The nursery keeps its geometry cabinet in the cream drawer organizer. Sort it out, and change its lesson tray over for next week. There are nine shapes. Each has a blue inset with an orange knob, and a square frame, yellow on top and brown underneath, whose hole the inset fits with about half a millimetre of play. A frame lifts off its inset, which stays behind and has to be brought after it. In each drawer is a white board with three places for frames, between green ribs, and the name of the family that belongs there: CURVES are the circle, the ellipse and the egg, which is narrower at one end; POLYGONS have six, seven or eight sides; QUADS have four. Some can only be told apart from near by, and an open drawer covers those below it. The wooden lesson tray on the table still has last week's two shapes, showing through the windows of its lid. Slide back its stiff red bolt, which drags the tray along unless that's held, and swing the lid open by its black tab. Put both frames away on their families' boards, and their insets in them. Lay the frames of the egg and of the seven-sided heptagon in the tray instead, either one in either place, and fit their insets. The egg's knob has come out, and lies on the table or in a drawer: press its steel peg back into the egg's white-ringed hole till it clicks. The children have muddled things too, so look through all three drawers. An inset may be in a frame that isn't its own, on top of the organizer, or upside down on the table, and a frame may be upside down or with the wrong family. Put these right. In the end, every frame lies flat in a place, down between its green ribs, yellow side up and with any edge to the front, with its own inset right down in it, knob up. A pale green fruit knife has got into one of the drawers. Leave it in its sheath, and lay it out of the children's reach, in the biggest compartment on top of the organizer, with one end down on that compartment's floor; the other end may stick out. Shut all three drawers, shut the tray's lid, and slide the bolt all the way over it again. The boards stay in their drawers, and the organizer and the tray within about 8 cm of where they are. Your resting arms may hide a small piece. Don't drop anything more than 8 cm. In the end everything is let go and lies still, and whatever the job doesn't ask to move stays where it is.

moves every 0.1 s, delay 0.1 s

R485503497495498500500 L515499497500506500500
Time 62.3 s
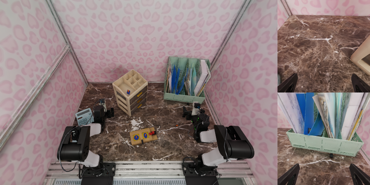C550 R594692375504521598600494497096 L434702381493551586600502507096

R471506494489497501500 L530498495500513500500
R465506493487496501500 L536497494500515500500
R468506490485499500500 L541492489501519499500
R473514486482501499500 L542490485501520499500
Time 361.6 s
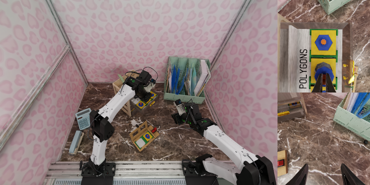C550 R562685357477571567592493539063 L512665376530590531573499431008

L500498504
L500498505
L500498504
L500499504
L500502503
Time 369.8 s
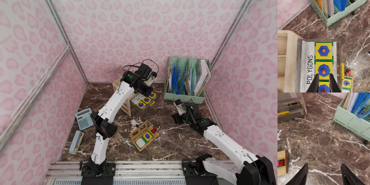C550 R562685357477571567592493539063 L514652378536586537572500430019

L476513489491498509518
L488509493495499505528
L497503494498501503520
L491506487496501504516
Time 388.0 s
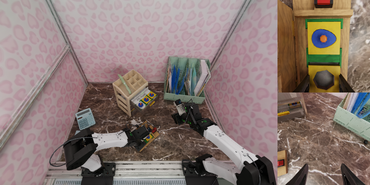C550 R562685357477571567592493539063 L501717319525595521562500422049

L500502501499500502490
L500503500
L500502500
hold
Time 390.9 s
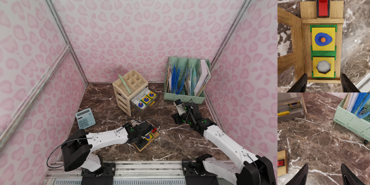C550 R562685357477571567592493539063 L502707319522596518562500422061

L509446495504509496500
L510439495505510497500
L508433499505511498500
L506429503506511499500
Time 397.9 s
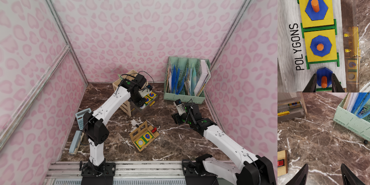C550 R562685357477571567592493539064 L503669367526594521564500423028

L498497498500500499487
L499498498499500499493
L499498498
L499498498
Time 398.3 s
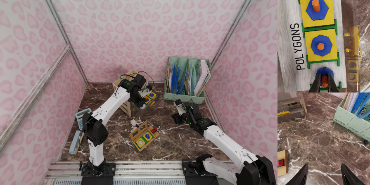C550 R562685357477571567592493539064 L502669367526594522564500423015

L500498498
L500498498499500500485
L500498498500500500485
L500498499500500500492
L500498499500500500493
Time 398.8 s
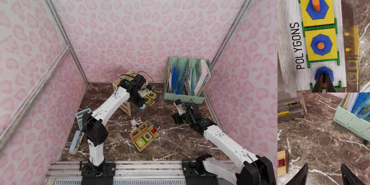C550 R562685357477571567592493539064 L502669367526594521564500423008

L500498499500500500493
hold
L501498500
L501498501
L502498501
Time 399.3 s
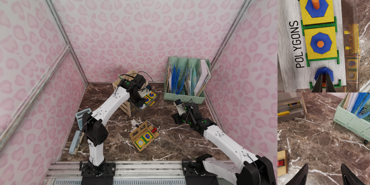C550 R562685357477571567592493539064 L502669366526594520564499423008

L502498502
L502499502
L502499502
L502499502
L501499502
L501500502
L501500502
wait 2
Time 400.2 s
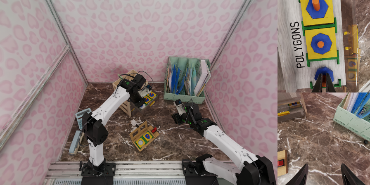C550 R562685357477571567592493539064 L502668367526594521564499423008

hold
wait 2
L500498499501500499493
L500495499
L500485498
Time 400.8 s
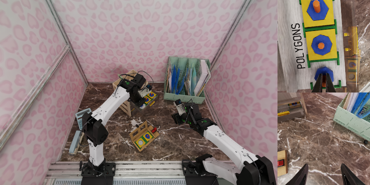C550 R562685357477571567592493539064 L502668367527594522564500423008

L499476498
L499469498
L498473497
L496488495494500503493
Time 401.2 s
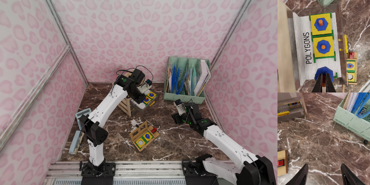C550 R562685357477571567592493539064 L503656368531591529564502423008

L494498495493499504493
L493496490495498502493
L494487488498497498493
L500483478499497495493
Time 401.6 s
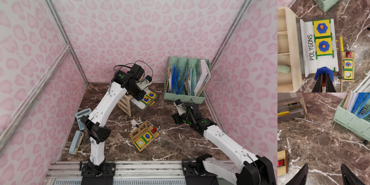C550 R562685357477571567592493539064 L502649367532590529564502423008

L505477467500497492493
L508476460500497490493
L515491458497498491493
L518507463494499494493
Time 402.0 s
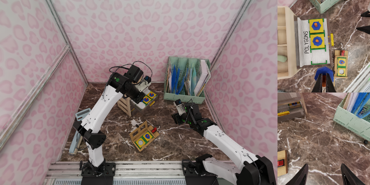C550 R562685357477571567592493539064 L502642357537588531566499425008

L521521466491499497493
L521529469491500499493
L518531470492500501493
L514528472493500501493
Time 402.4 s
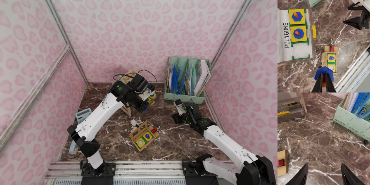C550 R562685357477571567592493539064 L507648345538590523564492424008

L511528474494500501493
L509531475495501502493
L507534474495501503493
L506523483497501502493
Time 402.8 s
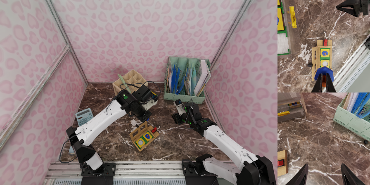C550 R562685357477571567592493539064 L510658335536592515562488423008

L504525486499501502493
L501528486499501503493
L498537479499502505493
L499527486500501504493
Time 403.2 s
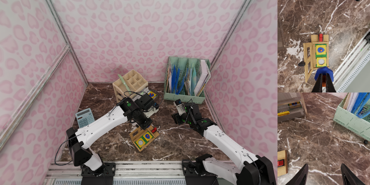C550 R562685357477571567592493539064 L510667328533594510560487421008

L498528490501501503493
L495530492503501502493
L492539488503502504493
L494529491503501503493
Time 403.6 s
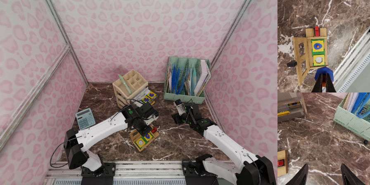C550 R562685357477571567592493539064 L508677322530595508558488419008

L495528497505501502493
L493532500506501501493
L488540497507502502493
L488543500508502501493
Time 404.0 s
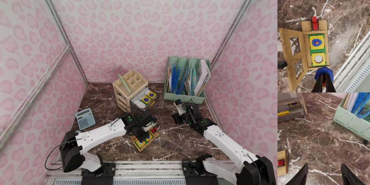C550 R562685357477571567592493539064 L505687319528595509556491418008

L491538505509502500493
L494532509510502499493
L499520510509502498493
L501517509507501499493
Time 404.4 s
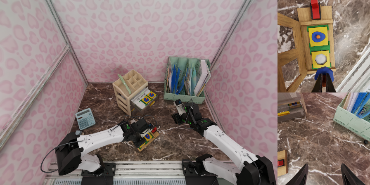C550 R562685357477571567592493539064 L501700317527595513555495417008

L501515509505501499493
L499517507504501500493
L497516504503501502493
L497515504502500502493
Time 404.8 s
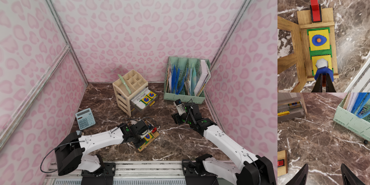C550 R562685357477571567592493539064 L502703319531594516554497416008

L497515504502500503493
L496517503501500503493
L495519502501500504493
L495520502501500504493
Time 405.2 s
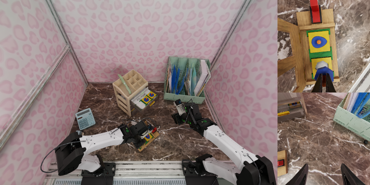C550 R562685357477571567592493539064 L503705319532593517554497416008

L495519502501500504493
L495516502501500504493
L495512502501500504493
L495511502500500505493
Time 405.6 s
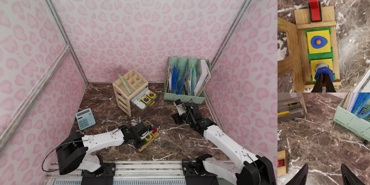C550 R562685357477571567592493539064 L503707319533593518554497416008

L494511501500500505493
L494510500500500505493
L496505500
L497502500
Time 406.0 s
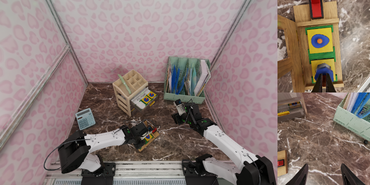C550 R562685357477571567592493539064 L502709319530594518554499416008

L498501500
hold
L499501499
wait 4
L500502498
L501503497
L500504498499499501493
L500505498
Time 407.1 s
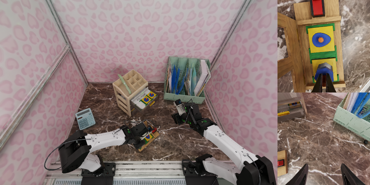C550 R562685357477571567592493539064 L501710320528594518554500416008

L501504499
L501503499
L502502499
L502501499
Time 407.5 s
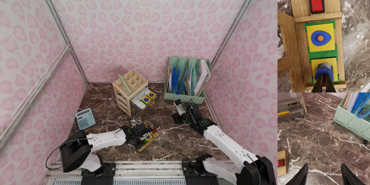C550 R562685357477571567592493539064 L500712319527595517554500416008

L503500500
L503499501
L503499501
L503499501
L502500500
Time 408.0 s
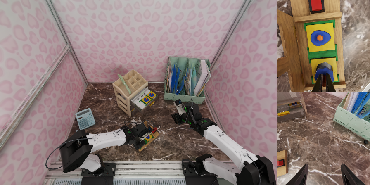C550 R562685357477571567592493539064 L501712319527595517554500416008

hold
hold
hold
hold
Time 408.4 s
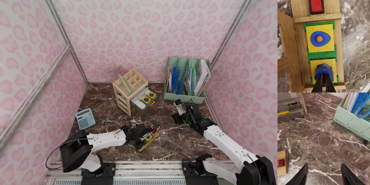C550 R562685357477571567592493539064 L501712319527595518555500416008

L500501501499500501493
L500502502
L500502502499499501493
L501500503
L502499503
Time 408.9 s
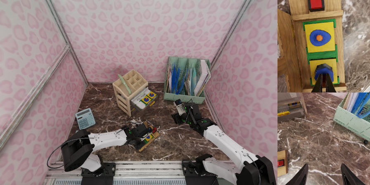C550 R562685357477571567592493539064 L501713319526595517555500416008

L502499503
L502499503
L502498503
L502499503
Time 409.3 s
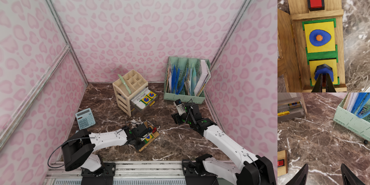C550 R562685357477571567592493539064 L501713319526595517555500416008

L502499503
L501500502
L501500502
L501501502
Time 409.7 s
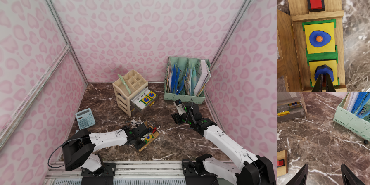C550 R562685357477571567592493539064 L501713319526595517555500416008

L500503502
L500503501
hold
hold
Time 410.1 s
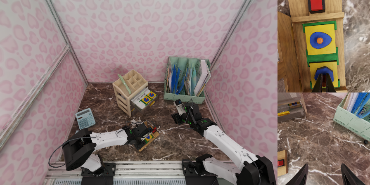C550 R562685357477571567592493539064 L501714320526595517555500417008

hold
R486493502503495503500 L499502500
R472486503506490505500 L499503500
R470483505507489506500 L499503500499500501493
R462478506509487508500 L499503500
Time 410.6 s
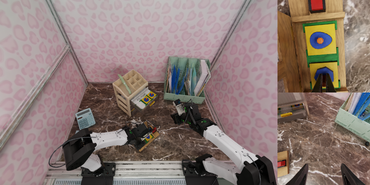C550 R559684357474570567591494542064 L501714320526595517555500417008

R459474509510486510500 L500503500
R464474509510487509500
R462470509511486511500 L501501500
R460467507512485511500 L500501500499500501493
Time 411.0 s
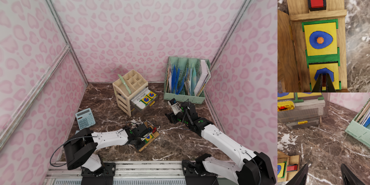C550 R549681358461563567585498552064 L501715320526595517555500417008

R464470505511487510500 L500501499
R462467504511486510500 L500501499499500501514
R462464503512486511500 L500501499499500501513
R466467503511487509500 L500501499499500501510
